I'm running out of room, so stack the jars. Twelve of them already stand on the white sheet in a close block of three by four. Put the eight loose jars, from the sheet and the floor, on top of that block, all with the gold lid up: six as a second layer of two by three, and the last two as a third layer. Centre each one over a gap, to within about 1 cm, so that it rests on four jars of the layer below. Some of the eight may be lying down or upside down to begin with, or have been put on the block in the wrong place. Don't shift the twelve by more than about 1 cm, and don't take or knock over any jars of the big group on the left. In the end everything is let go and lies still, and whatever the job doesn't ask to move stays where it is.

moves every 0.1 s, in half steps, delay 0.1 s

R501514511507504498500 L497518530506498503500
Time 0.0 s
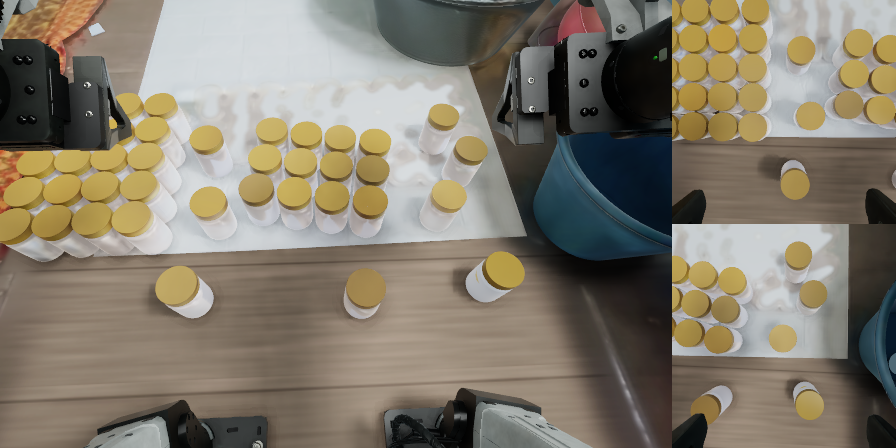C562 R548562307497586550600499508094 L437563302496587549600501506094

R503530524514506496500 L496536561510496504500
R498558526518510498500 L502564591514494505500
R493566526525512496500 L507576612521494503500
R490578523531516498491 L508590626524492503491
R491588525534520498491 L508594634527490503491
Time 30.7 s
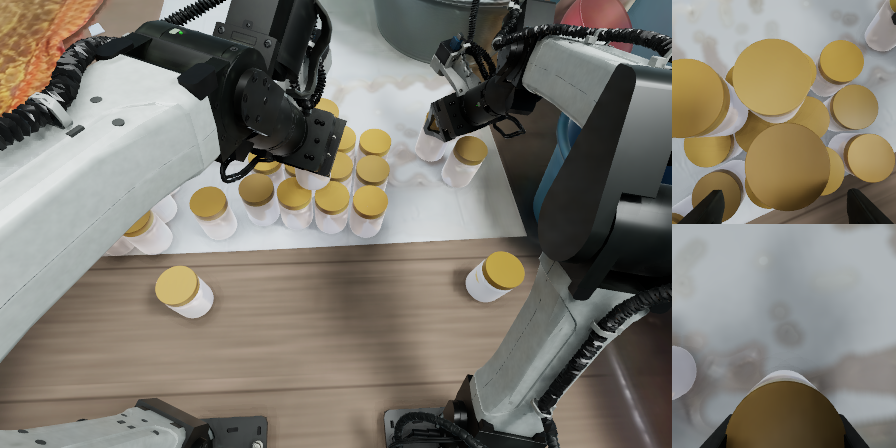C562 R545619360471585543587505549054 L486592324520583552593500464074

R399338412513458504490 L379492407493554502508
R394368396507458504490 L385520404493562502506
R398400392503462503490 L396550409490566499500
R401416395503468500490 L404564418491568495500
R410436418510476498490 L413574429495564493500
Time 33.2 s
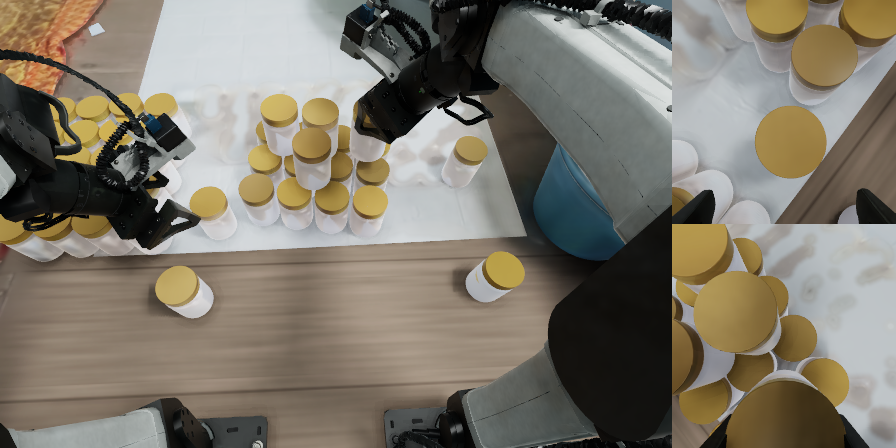C562 R511596340457583537566500575054 L442611312542582539566502425083

R501494499 L500502497
R500494497 L500502497
R500494497
R501494499
R501494499
R500494497
R501494499
R501494499
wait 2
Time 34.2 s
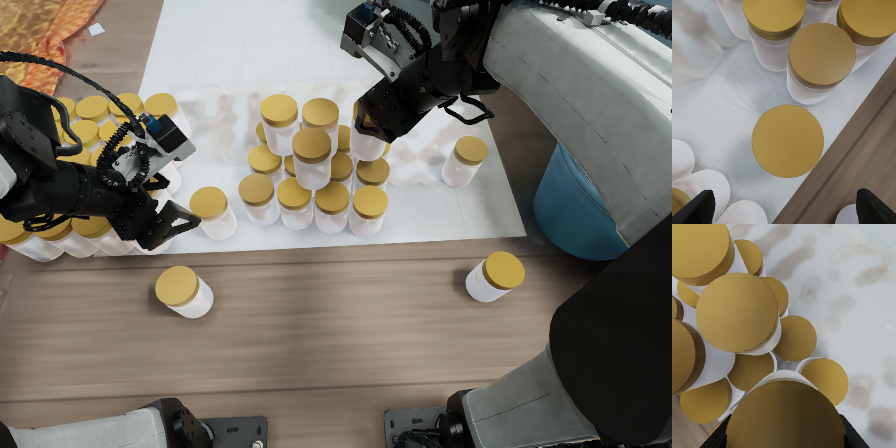C562 R511595340457582537566500575054 L442611311542582539566501425083

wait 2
R495506506 L505512512503498503500
R488512513503500500490 L508526524504498504500
R484520518 L519542530504498504500
R481526521 L520554537504498504500
R483530519 L516548536506496505500
R487534520 L509540535507496507500
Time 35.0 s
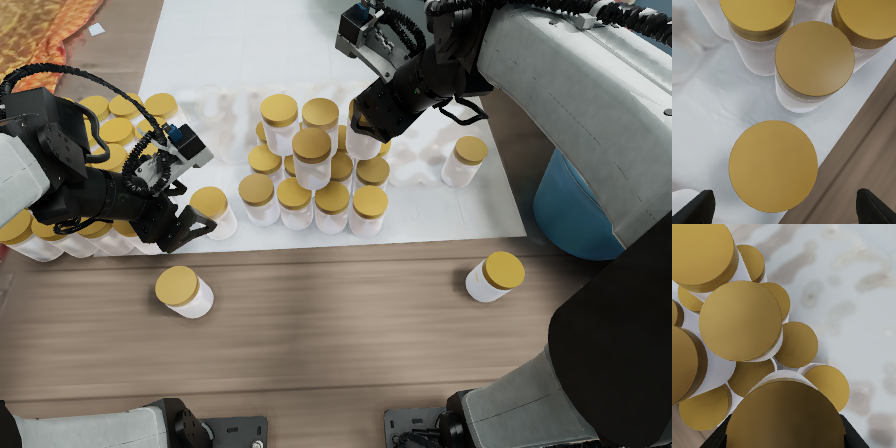C562 R509596340457582539565498576054 L447617312545582536566497425083

R490536518 L503530530507496507500
R491538516494502500490 L500526524506498508500
R492536515494502500490 L495518520506498508500
R492534515494502500490 L492512515506498508500
R494534513494502500490 L491508513506496508500
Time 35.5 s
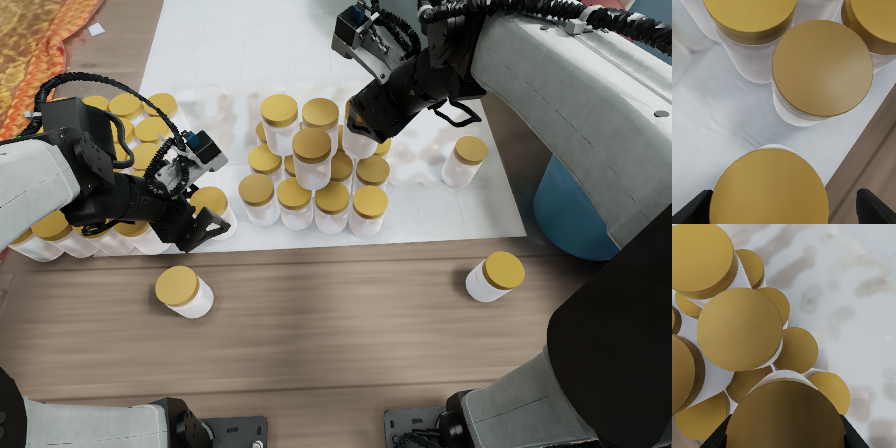C562 R508596341457581540565497576054 L449622315545582536566496425083

R494534513493502499490 L492508512506496508500
R495536512493502499490 L491508510505498510500
R495534512493502499490 L491506510505498510500
R496530510493502499490 L491502510505498507500
R497520506 L493502507503498506500
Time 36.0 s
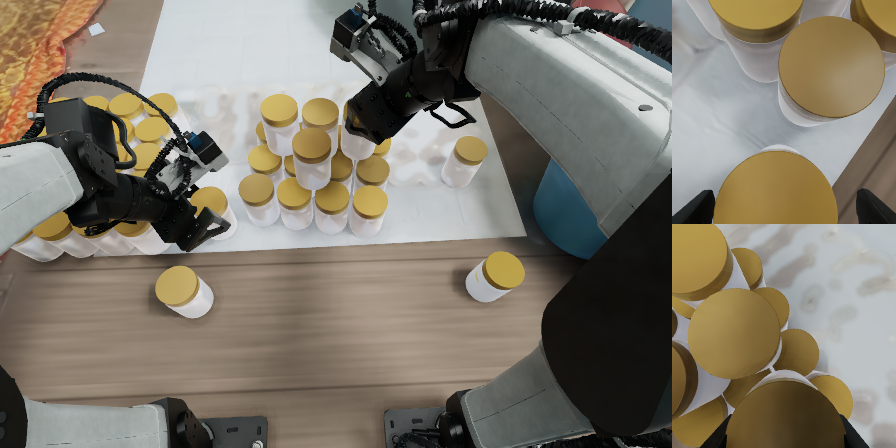C562 R507599342457581539565499576054 L449623316544582537566499425083

R499508504 L496500504
hold
hold
hold
hold
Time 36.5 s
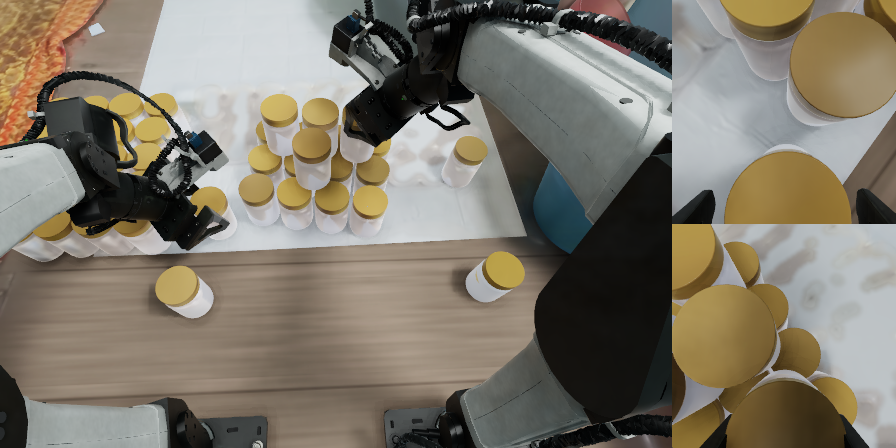C562 R507601343457582538566500575054 L448623317541583538567501426083

R500498500500500500519 L501498499500500500460
R500498500500500500519 L501498499500500500460
R500498500500500500513 L501498499500500500479
L501498499501500499489
L501498499501500499489
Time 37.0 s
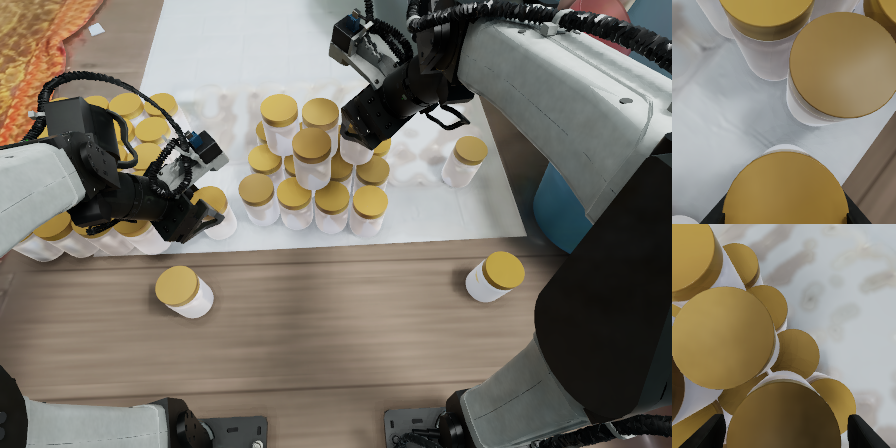C562 R507601343457582538566499575071 L448623316541583538567501426054

L501498499501500499489
hold
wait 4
R520478478493502499500 L504458493500504494490
R539458457487506499500 L509418487501506490490
R558438448493520499500 L488388492501508490490
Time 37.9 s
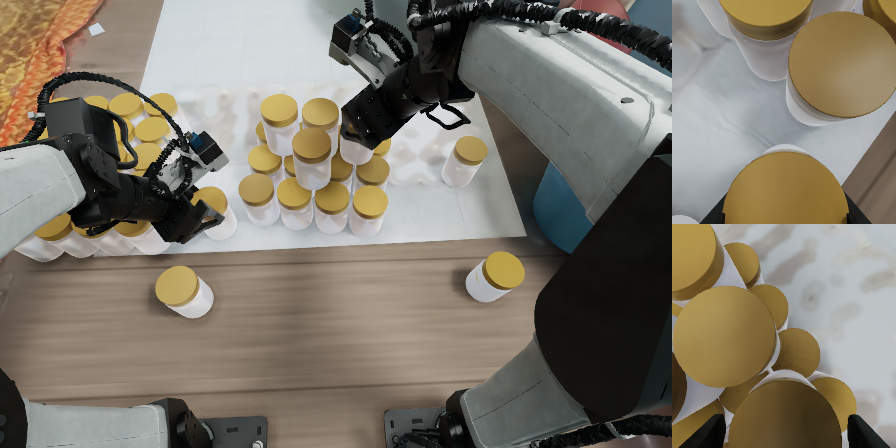C562 R507600342457583537566500575071 L448623316542583538567500426054

R571424440503532500500 L468368503502508489490
R587436406508552500505 L456368516500506494490
R598466373506566500505 L464382519494504497490
R607510349494578497508 L519402517493506496490
R607528352491584498505 L562412515493506496490
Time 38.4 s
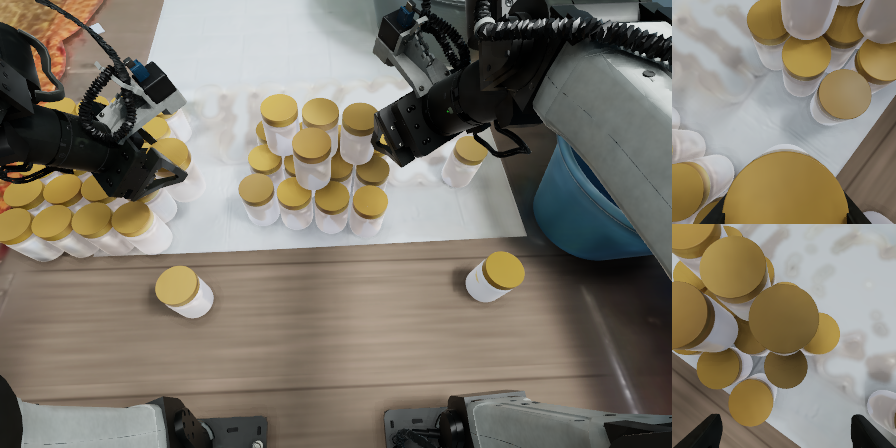C562 R521591326468583546582500557077 L441598321541581542567505426054

R606538359491588498505 L606426517498506496490
R605544357490590496500 L630430529504506498490
R603546359491588495500 L620456519504502498490
R602552355491586495500 L600466515506498500490
R595558356491576498500 L561486525507494501490
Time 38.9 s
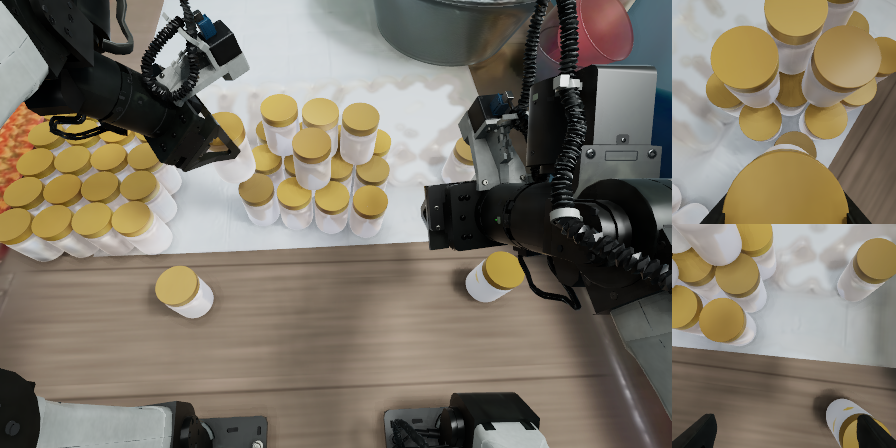C562 R538595299494583555599501510082 L464590323547581534559500419054

R586562360493568502500 L537510534506492503490
R580558400499556499500 L517528532502492504490
R573554437504548496500 L508536526500494506490
R549556482501526496500 L503526524502496504490
R532562513498510496500 L500518524
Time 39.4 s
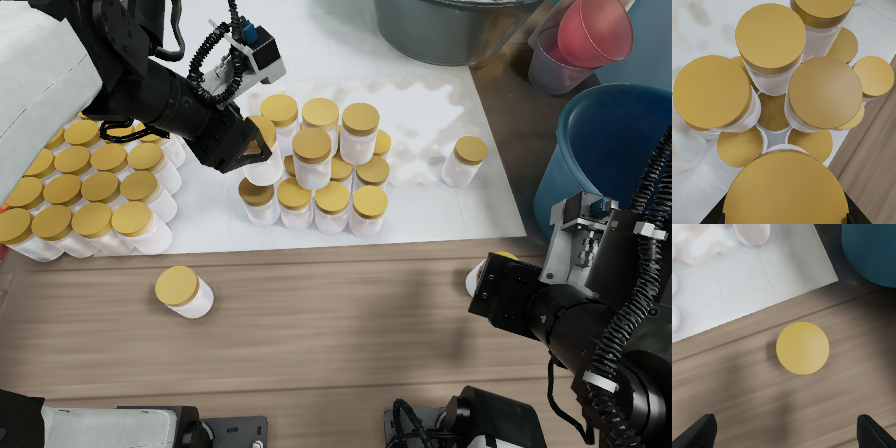C562 R555603279518582555594502467082 L471593324546582534560498420054

R517548529 L498508526504498504490
R514536532504498496500 L498504526504498504490
R513520525505498494500 L498504523
R509510517505498494500 L498504523
R508506510505498494500 L500502521
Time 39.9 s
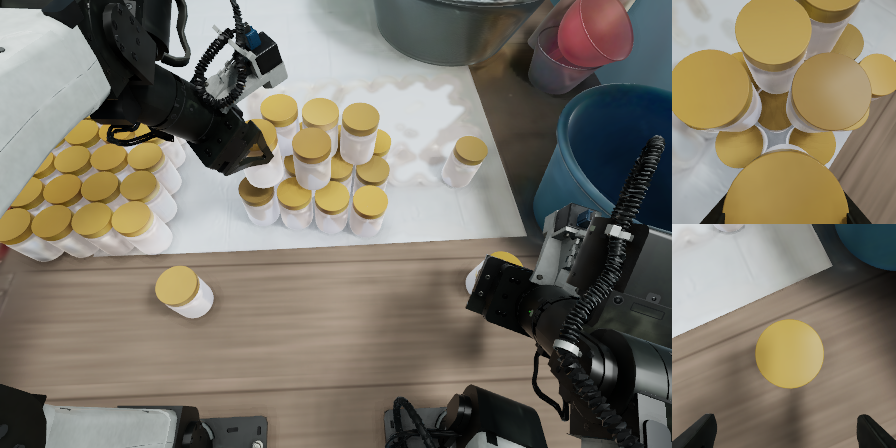C562 R557611281519583552593502464082 L471594325545583533561498421054

R506508505504498496500 L498496517506500503490
R504510504504498496500 L499490513507500501490
R504510504 L500488508
R504506501 L500488506
R506500503 L500490503
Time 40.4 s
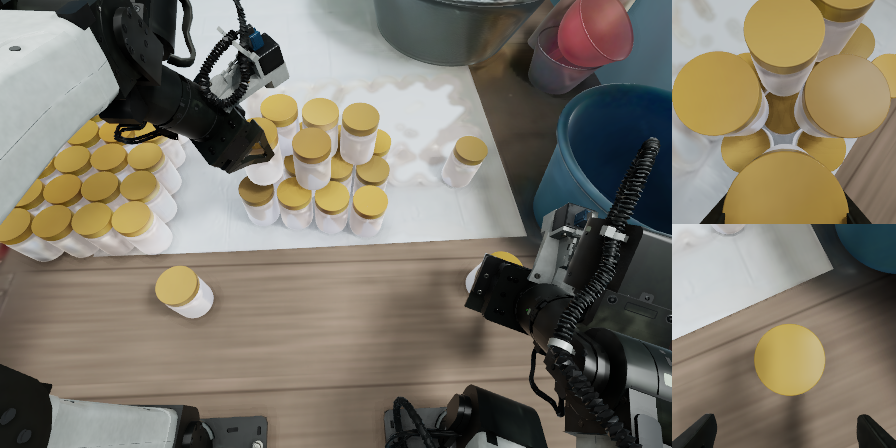C562 R558612282519583553593501464082 L471595327544583535562500421054

R503498503 L501492501
L500496500
hold
hold
hold
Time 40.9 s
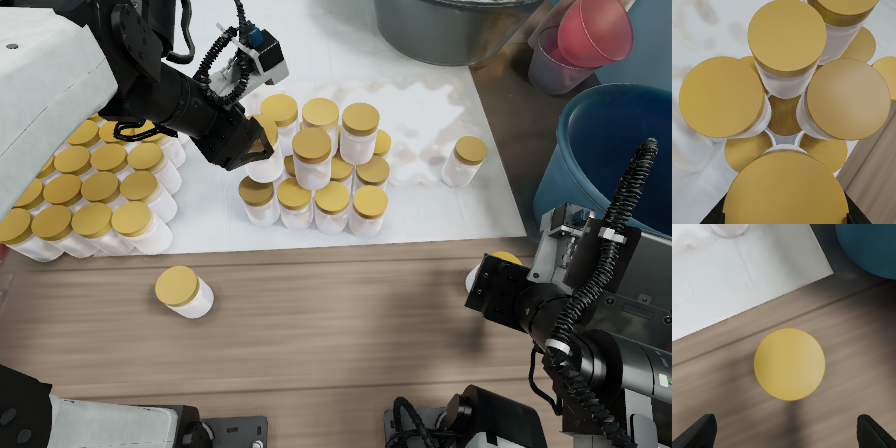C562 R558612282520582554594500465082 L471595327544582535562501421054

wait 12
R506510514501500499500 L506504505
R514520529506500497500 L511512512
R520534540506500497500 L513520515
R524542546504500496500 L515530516
R521540543 L512536514
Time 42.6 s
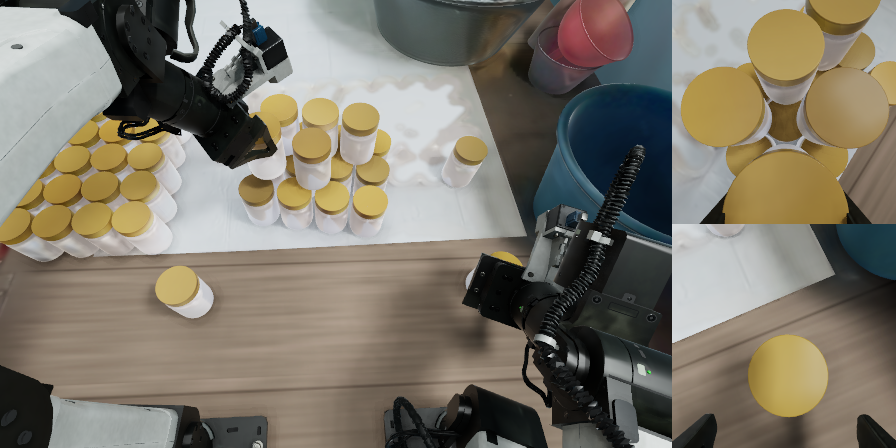C562 R559617285520582554594500465082 L473594328545581537561503421054

R516530539504500496500 L509544511494498500490
R513518531506500497500 L504552504490498502490
R511514524503500497500 L503558500487498502490
R509508517 L501556496487498502490
R506504511 L501550496487498502490
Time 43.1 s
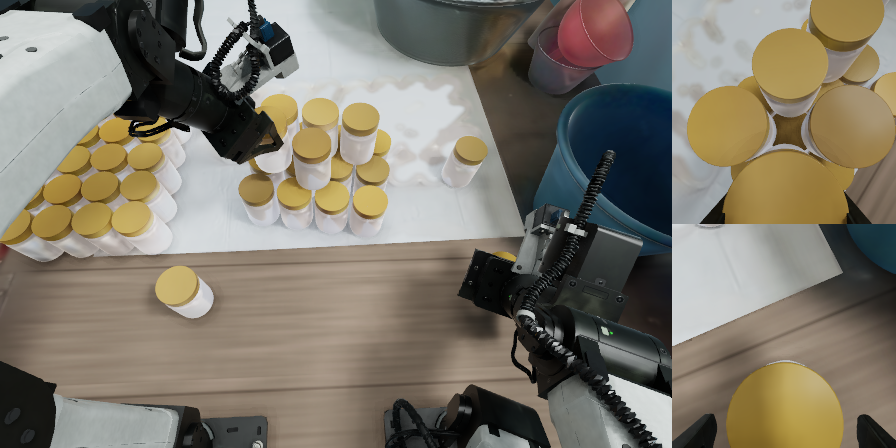C562 R561624289520582553594500465082 L474594330545580539561505421054

R506500508 L500546494487498502490
R505500507 L498544496487498502490
R503500506 L498544496487498502490
R503502506 L498544496487498502490
R503502503 L500540494489498501490
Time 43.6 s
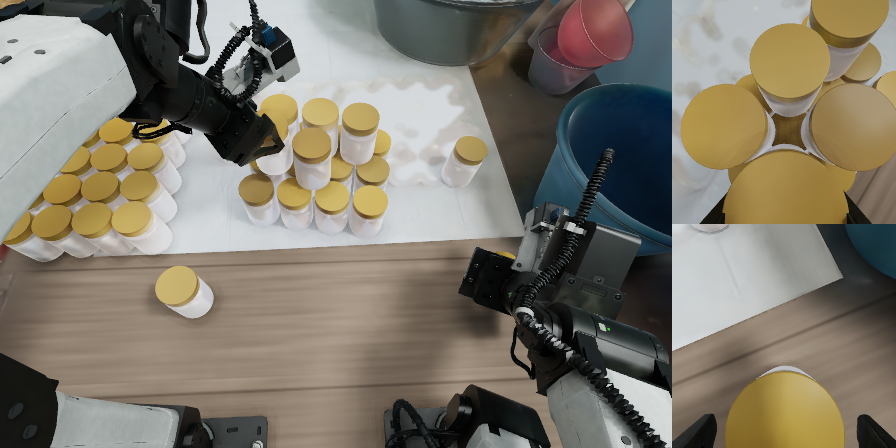C562 R561624290520582554593500465082 L474596331545581538561504421054

L500526494493498502490
L500508497
hold
hold
hold
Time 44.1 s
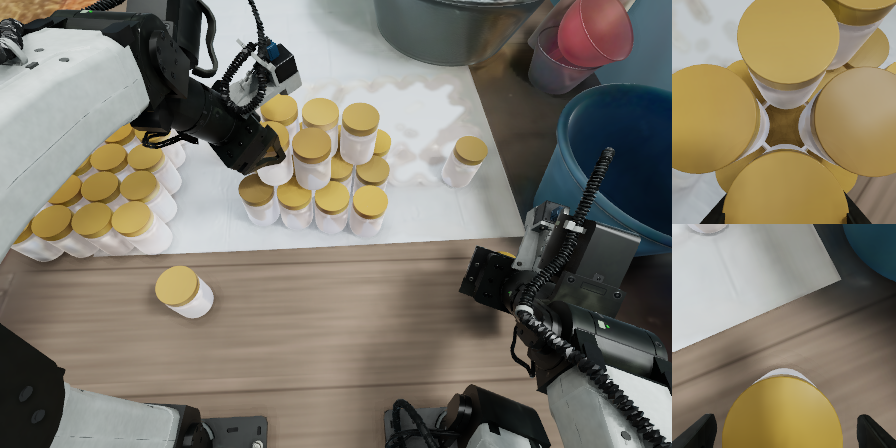C562 R562624290521582554593499464082 L474601330544583535561501421054

hold
R500500500500500500460 L500498500500500500519
R500500500500500500460 L500498500500500500519
R500500500500500500478 L500498500500500500514
R499500499500500500488
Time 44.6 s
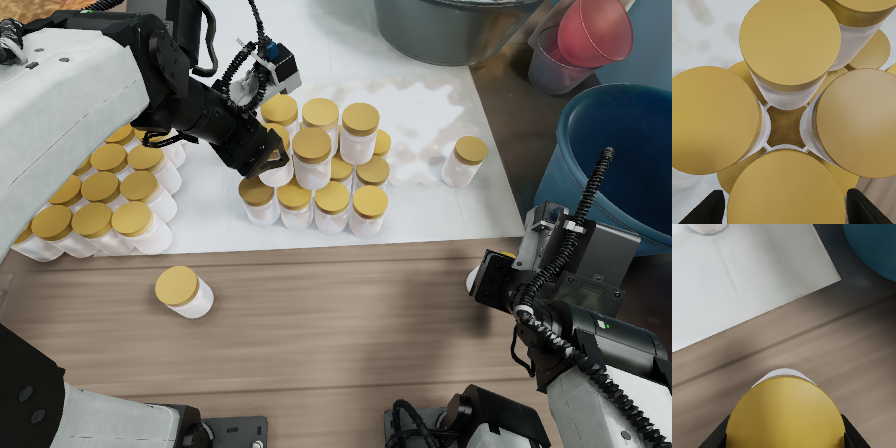C562 R562624290521582554593499464055 L474600330544582536561501421072

R499500499500500500488
R500500500500500500488
R500502497
R499502499
R499500499
R500502497
hold
R484474499497494506490 L488466481497502497500
R467448500495490509490 L475432462494502495500
R444412511495472509490 L454428437491490498500
R426382528500458508490 L439438415492478500500
R411374541505442507490 L429464376492464500506
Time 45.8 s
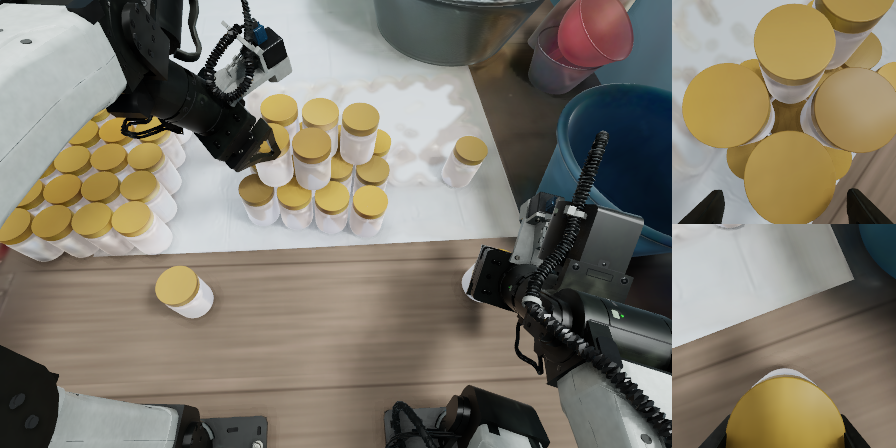C562 R558618291516584552596499472055 L471594328543583537564501423072

R397382545502430507490 L424496348492454500506
R388394547499424507490 L422526333489446501508
R382400550502422507490 L422538335489444501506
R374408553503420508490 L434544340490448496500
R367412555506420508490 L445548343491454495500
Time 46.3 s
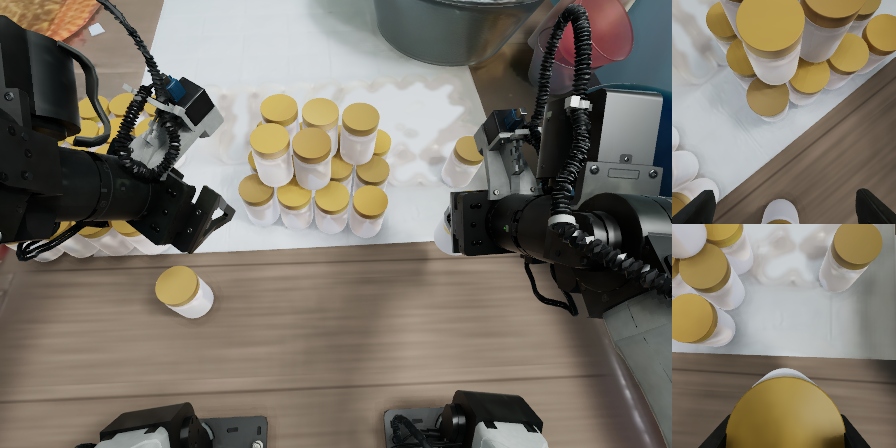C562 R540598303493584554599500514055 L457592299531582548583500445083

R359412569513422509490 L453554349493458493500
R354414581519426509490 L456556355495460493500
R368438577518438510490 L457558396501468496500
R385454571516450512490 L461556433506478500500
R425486556513472509490 L486560479501494499500
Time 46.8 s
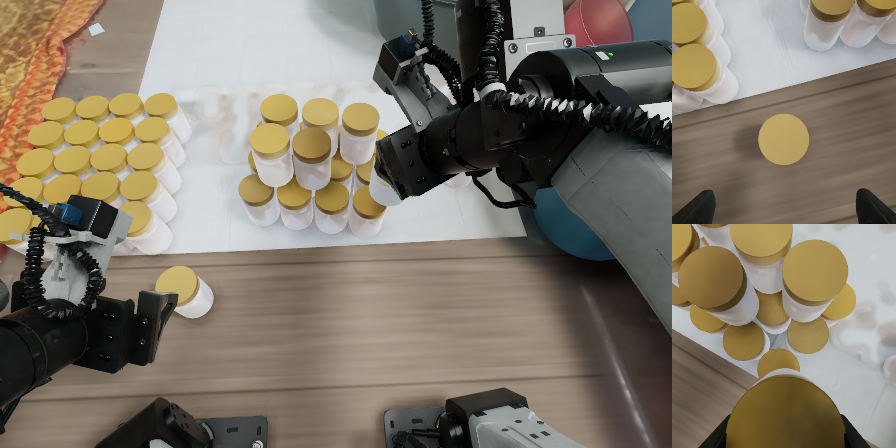C562 R516590317470583547583500555055 L441600273508581558598503482083

R456510546510488504490 L502562510499502499500
R473516532507496504490 L515550525500510500500
R484524523503498503490 L508536526501506501500
R488516516 L495520520
R488500513 L491512513503494503500
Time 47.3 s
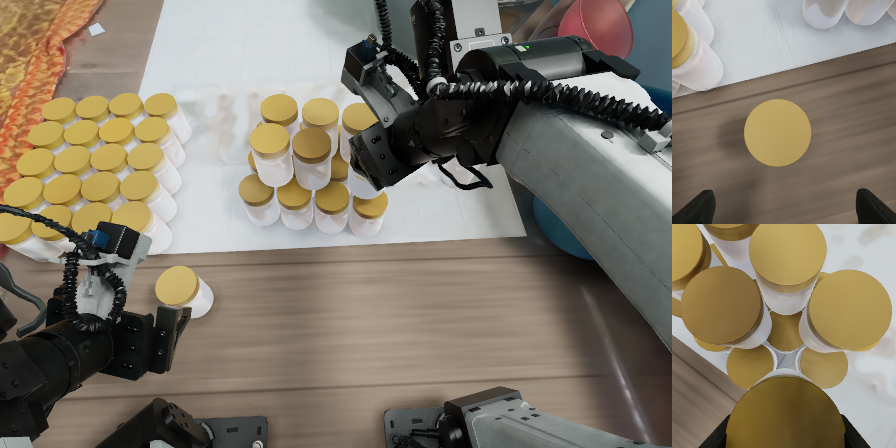C562 R510596322467584544579500561055 L442610274512582555598500479083

R488488513506498505490 L489508506503494503500
R488484513506498505490 L493508502
R488486511506498505490 L494510500
R488486511506498505490 L496510499
R488486511504498504490 L497506500
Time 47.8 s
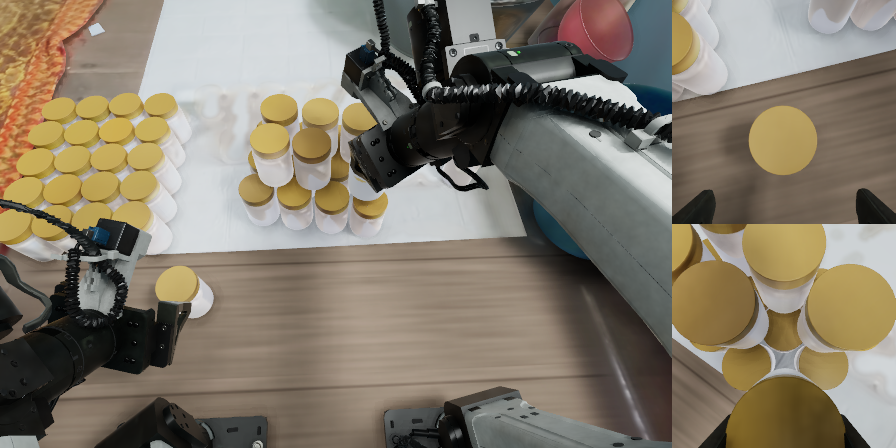C562 R510597322467584544579499561055 L442611275511582556598501481083

R489488506
R490490505
R493486505
R495486506
R496488504
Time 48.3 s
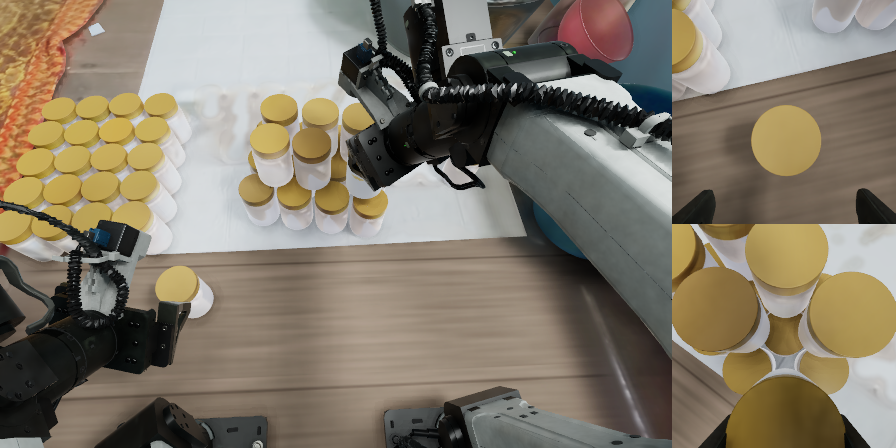C562 R509596323467583544579499561055 L441611275509582557598502482083

R496492502
R497498500
hold
hold
hold
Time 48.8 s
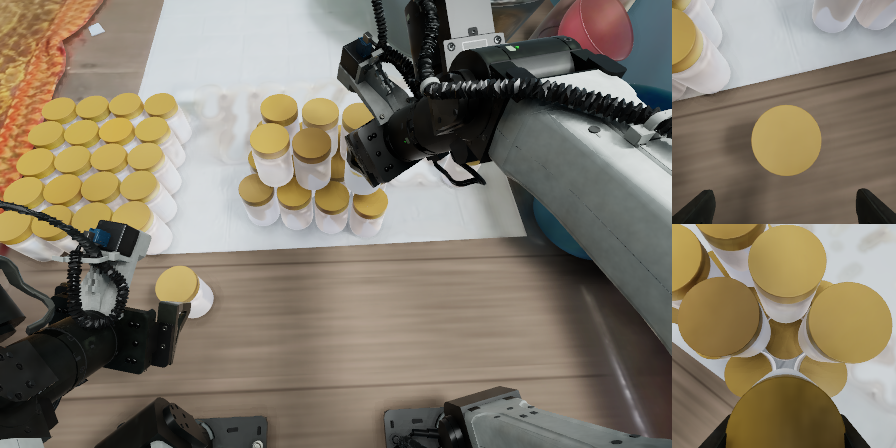C562 R509595323466582545579499562055 L441611275509582557598502482083

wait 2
R495506506501502501490 L496510510501498501500
R489512515 L493520523
R487518518 L495532533
R487526518 L496536540
R491524513 L498538538
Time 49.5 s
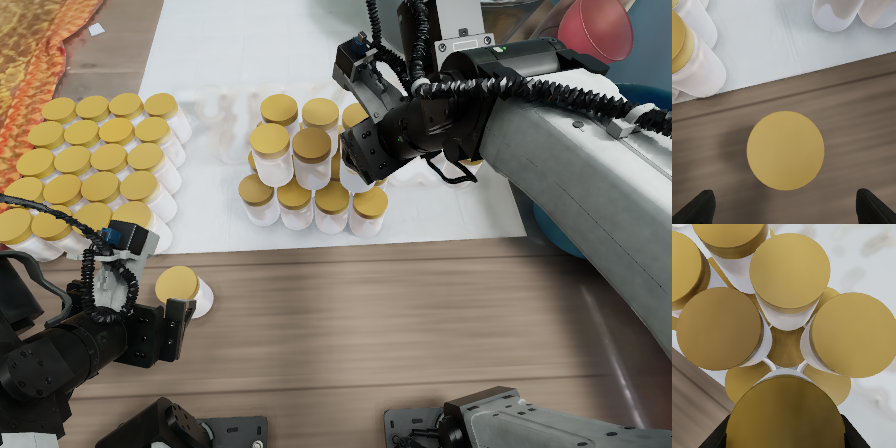C562 R507596325465582545579500562055 L442615277510582557598502481083

R493524510 L496536537
R499526504499502499490 L493528531504496501500
R501528501 L493522529
R503528497494502497490 L494518522501498501500
R505526494494502497490 L498514517
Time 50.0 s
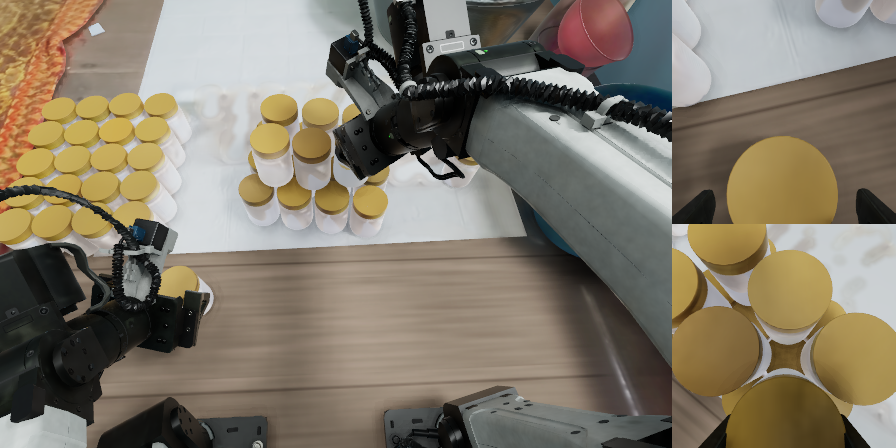C562 R505597328464581547578500562055 L443623281510582556598501481083

R505524491494502497490 L498510511
R505522491 L498506509
R505522491 L496502507
R505520491 L497502506
R505514494 L497502503
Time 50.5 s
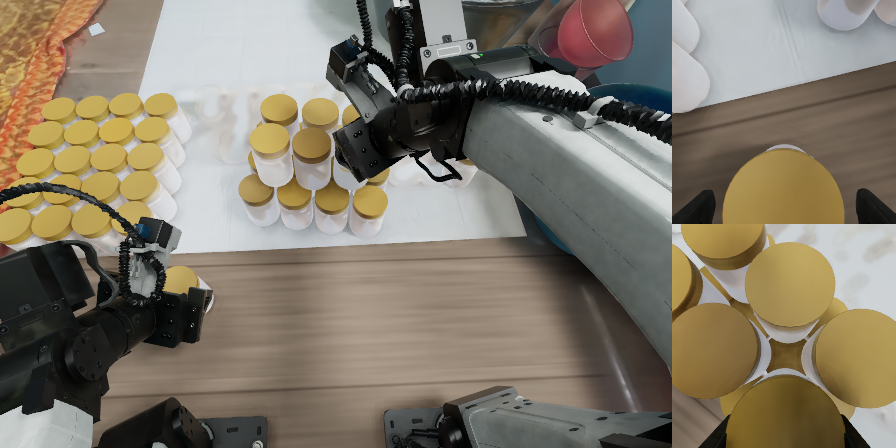C562 R505599328464582545579500562055 L443624283510581557598502481083

R503506497 L497502503
hold
hold
hold
hold
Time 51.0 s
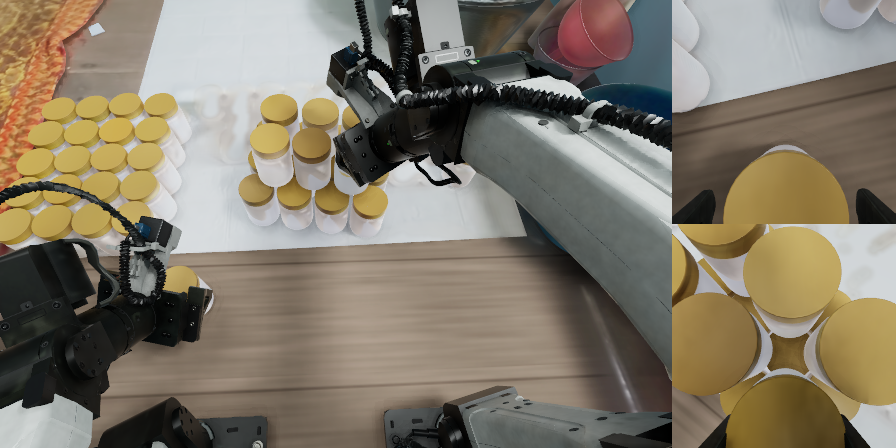C562 R505600327464582544579501562055 L443624283510582556598501482083

hold
R501500501501500499518 L500498500500500500460
R501500501501500499518 L500498500500500500460
R503500500501500499513 L500498500500500500479
R503502497 L501498501500500500488
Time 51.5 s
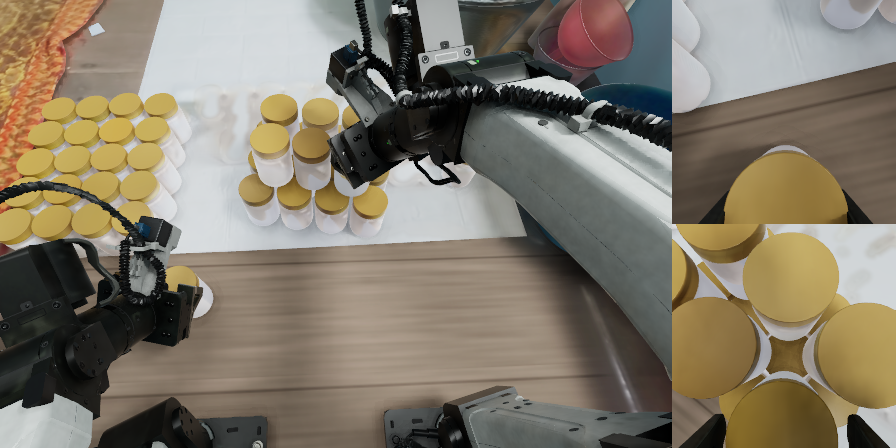C562 R505600328464582545579500562071 L442624283509582557598501482055

R503504494 L501498501500500500488
R503504494 L500498500500500500488
R503504494
R501502496
hold
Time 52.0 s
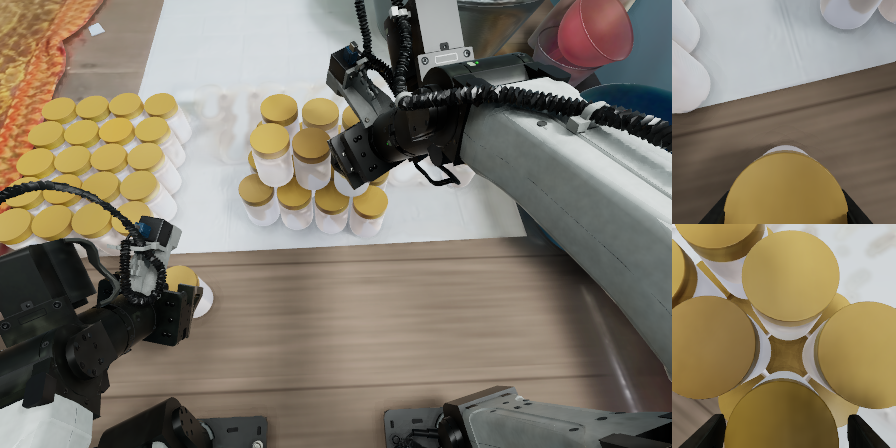C562 R505600327464582545579500561071 L442624283509582557598502481055

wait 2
R519474479494504497500 L504468493499498499490
R536448463489506498500 L511436485497498497490
R558422463491520498500 L522402485496496496490
R571396472500532500500 L535386486494496495490
R599414492507552501506 L554378500496498496490
R619446508507566501506 L563378511496496496490
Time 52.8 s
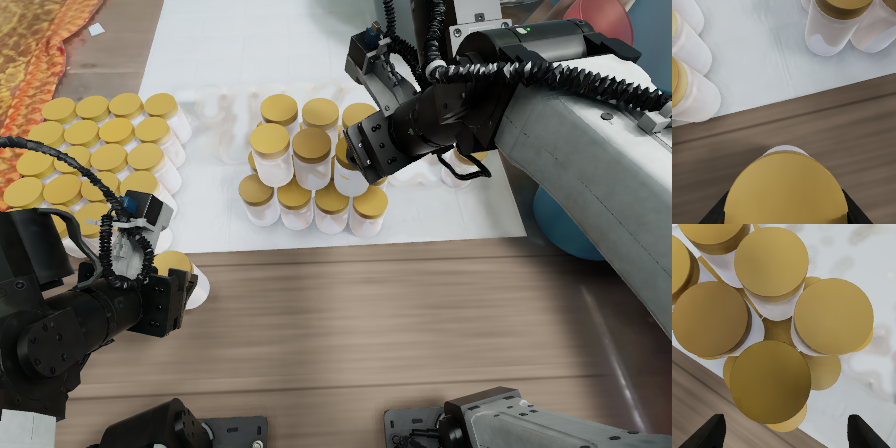C562 R512592324469583546584501554073 L446609284510582557598501480055

R633488520501578501508 L568382535497496497490
R632516527497580500505 L561390552496492499490
R626532528499582501500 L556404572494492500490
R623536533504582501500 L554408584497494500490
R622548538508582500500 L553412594501494501490
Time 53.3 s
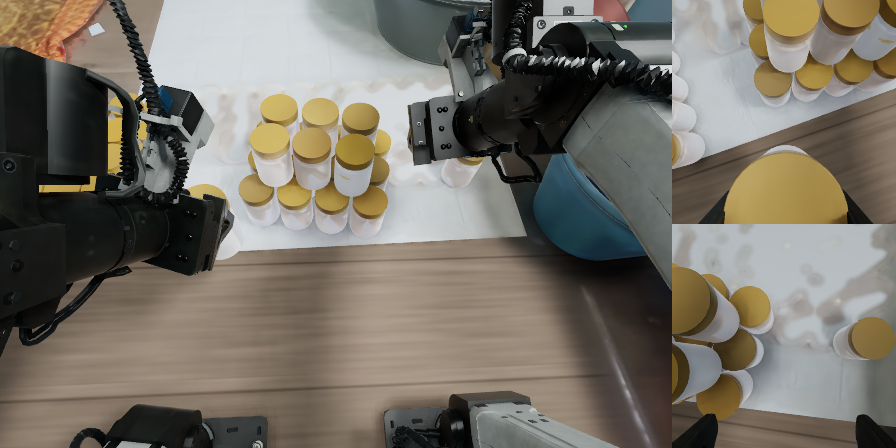C562 R536591326494584554599500512081 L463585295517582555596500471055

R623560543508582500500 L554416598501498501490
R602572549508568500500 L555420603
R582574550507554498500 L552426609503500503490
R549562550507532501500 L547440610507500501490
R528548550507516501500 L541446607511500499490
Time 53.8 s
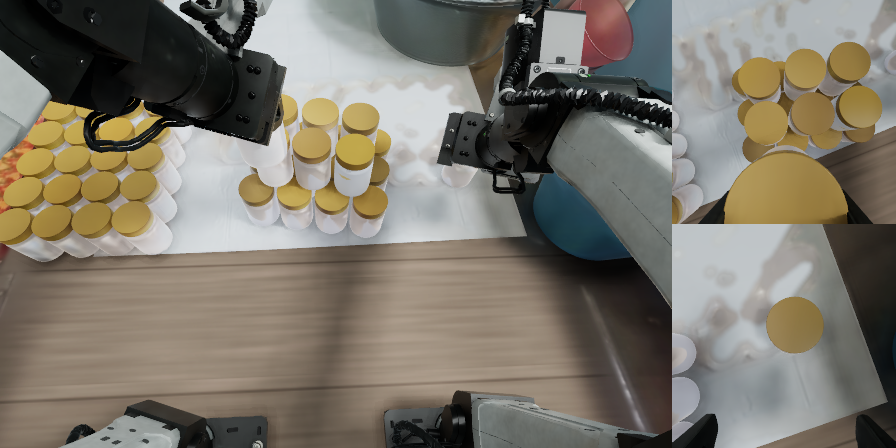C562 R553606331516584551596498473081 L477569318519581555595500468055

R519530547510508501500 L525486577508498500490
R516520542508506500500 L515518554504498501490
R516512530508506500500 L507538531497498503490
R514508521506506500500 L504544525496498504490
R515506513504506498500 L504532522
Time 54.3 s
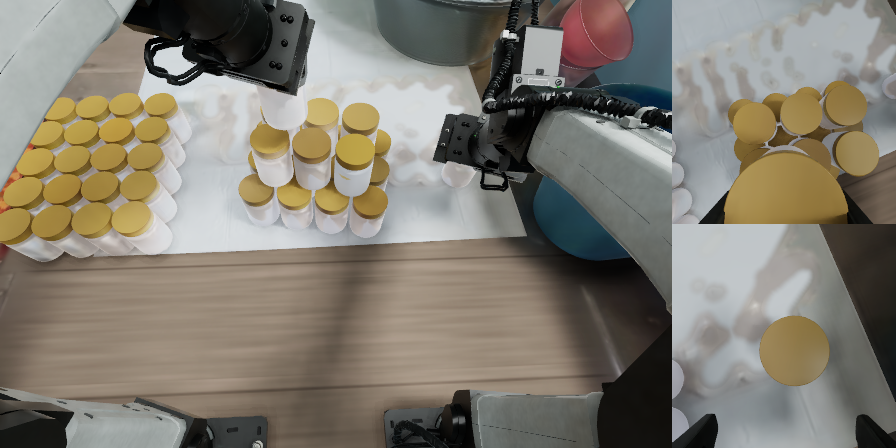C562 R554611336517583553595499470081 L482569330519582554595499467055

R515508511503506500500 L502520518
R513508509501506501500 L501504517507498501490
R515508508500506500500 L501502517507498501490
R512508508 L501500514507498501490
R507504507 L501498514507498501490
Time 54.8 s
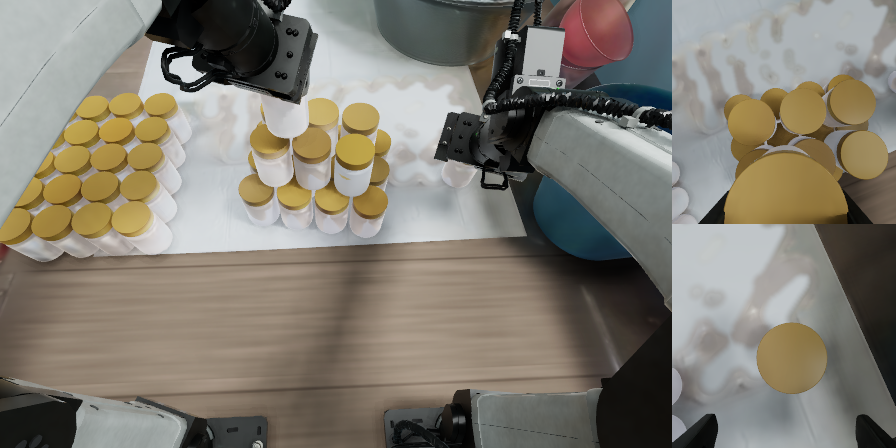C562 R555612337518582554595500469081 L482573331518583552595500467055

R504498504 L501498511506498500490
R504494504 L500498508
R503494503 L500498506
R501494501
R500494503
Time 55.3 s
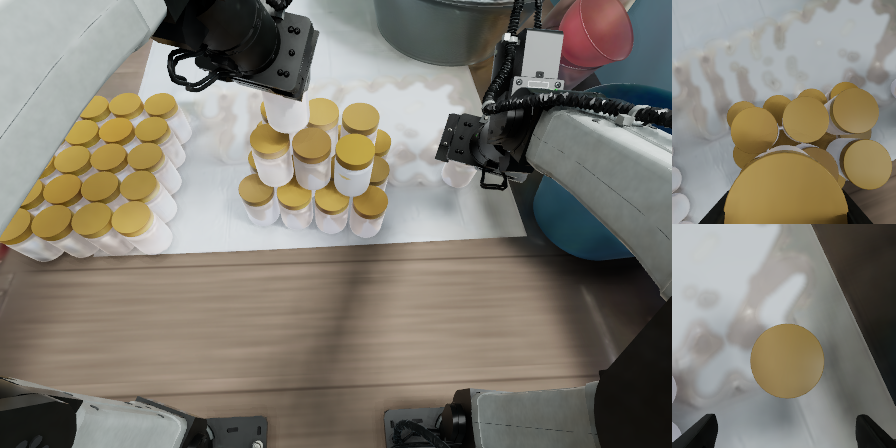C562 R556612337518583553595500468081 L482573332518582554595501468055

R500494503
R500494503
R500494503
R500494503
R500494503
R499496501
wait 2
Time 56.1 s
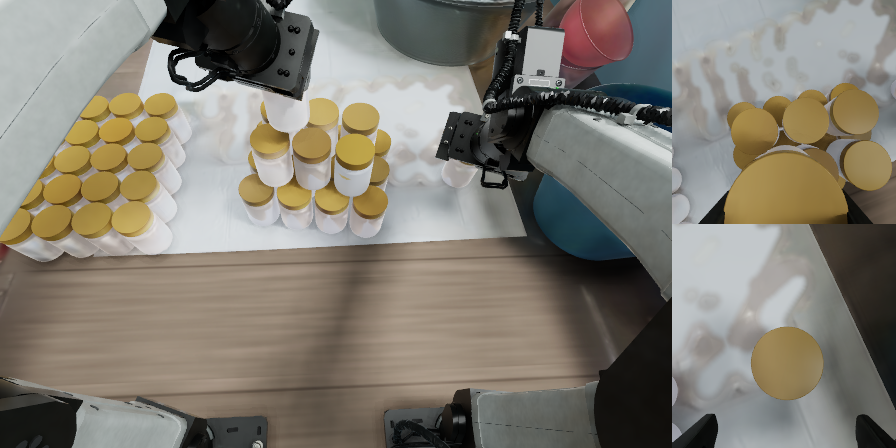C562 R556612338519582554595500468081 L482573333518582555595501468055

hold
R504510514503500500500 L502508507
R507522528506500500500 L502514515
R510540539 L505522521
R513550542 L507530525
R512548535 L505534524
R509540529503498500500 L505530521
R504532522 L504522517
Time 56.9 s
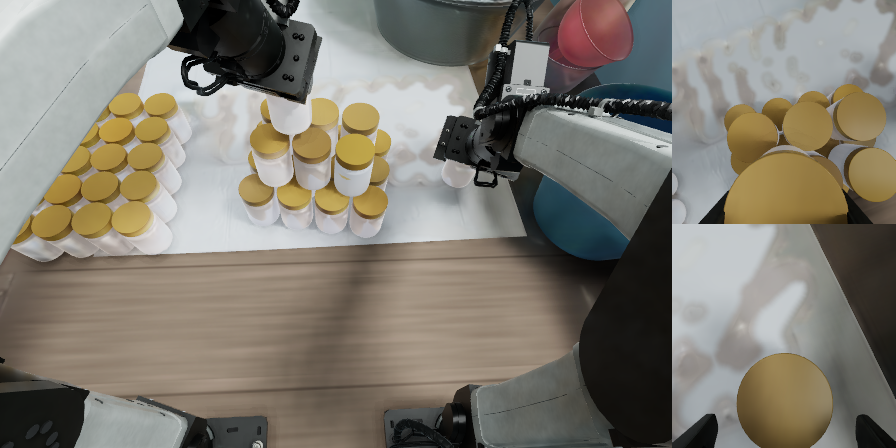C562 R558619343520582554594500466081 L483576335518582554595500468055

R502528515500496500500 L505516515
R501520511 L502512513
R500514506 L502510510
R499508504 L502508510
R497506503 L500508508
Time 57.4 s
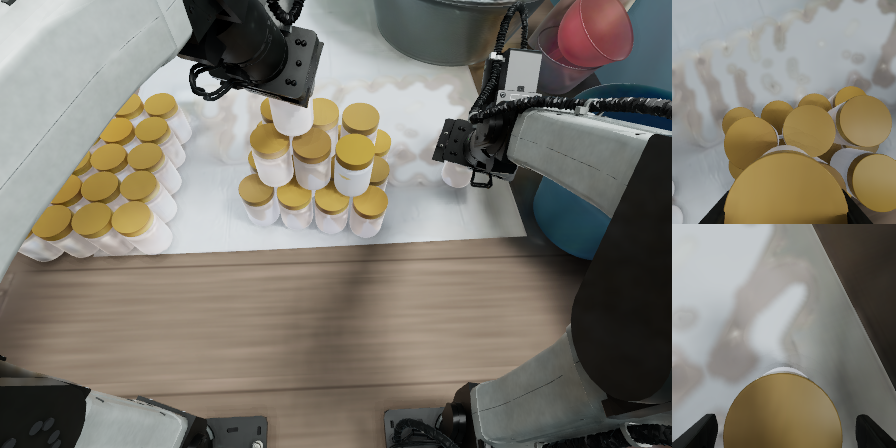C562 R559623345520582554594500465081 L483578336518582555595501468055

R497506503 L502506507
R497506503 L502506507
R496508502 L500506506
R496508502 L500504506
R494506500 L500502503
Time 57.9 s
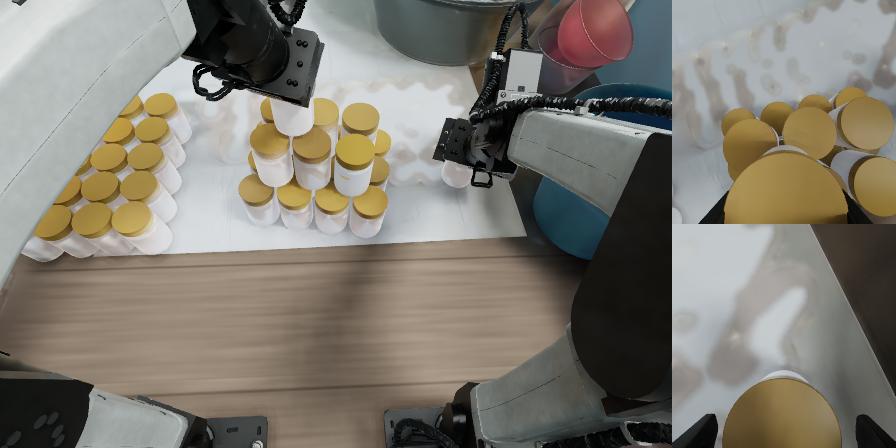C562 R559623346520581554594499466081 L483579337518582554595501468055

R496504499
R496504499
R497504497
R497504497
R500504497
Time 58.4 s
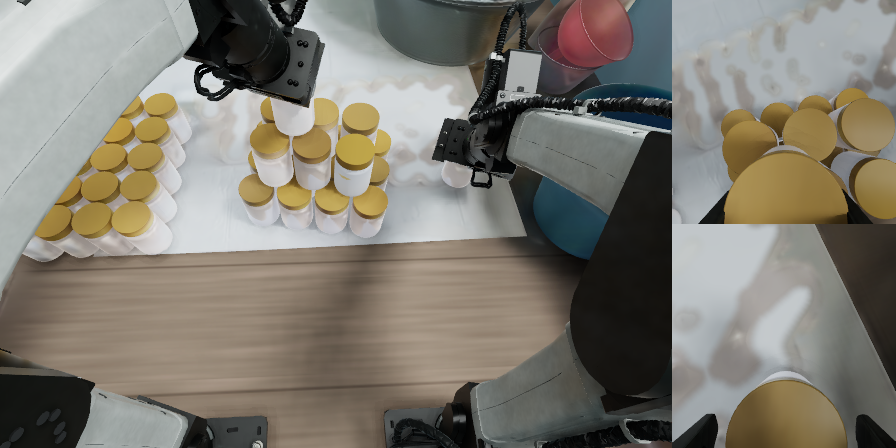C562 R559623346519581555595500467081 L483579337518582555595501468055

R500504497
R500504497
R500504497
R500504497
R500502497
R500502497
R500502497
R500502497
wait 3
R500502497499502501461 L499500499499500501518
R500502497499502501461 L499500499499500501518
R500502497499502501479 L499500499499500501513
R500502497500500500490
